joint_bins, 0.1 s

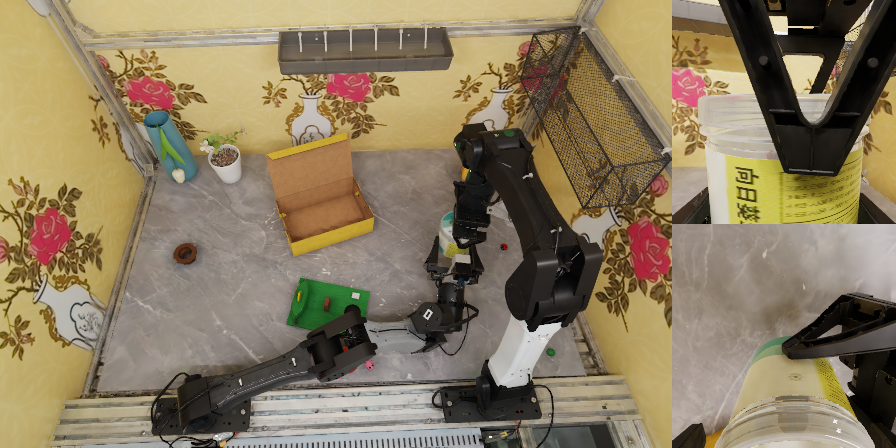R joints 6 105 106 -91 1 109, 332 -273 199, -1 -2 -100, -97 23 1, 88. L joints -73 176 137 81 -56 35, 319 -263 147, 91 -16 37, -18 -98 2, 72. Camera -122 11 919, 55 0 -84, -3 -100 -2

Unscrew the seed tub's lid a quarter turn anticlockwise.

128 128 128 128 128 128 255 128 128 128 128 128 128 177
